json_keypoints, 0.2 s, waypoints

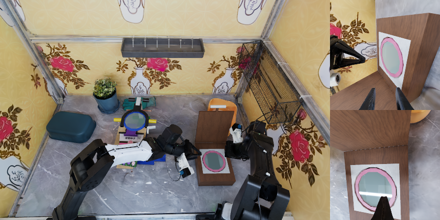R 268 -363 128, 37 23 -90, -5 -96 -26, 0. L 257 -224 121, 0 -87 -49, -1 49 -87, 29. Camera -133 -62 902, 64 -2 -76, -2 -100 1
{"right": {"points": [223.1, -390.4, 235.5, 268.3, -353.4, 130.2, 267.3, -372.7, 124.9]}, "left": {"points": [257.9, -119.6, 180.0, 257.0, -212.0, 99.6, 257.7, -236.3, 142.7]}}

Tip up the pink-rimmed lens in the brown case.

{"right": {"points": [216.5, -390.6, 228.2, 254.6, -352.2, 120.6, 254.3, -371.6, 115.5]}, "left": {"points": [259.0, -124.4, 177.1, 261.2, -217.0, 96.9, 261.3, -241.4, 140.6]}}
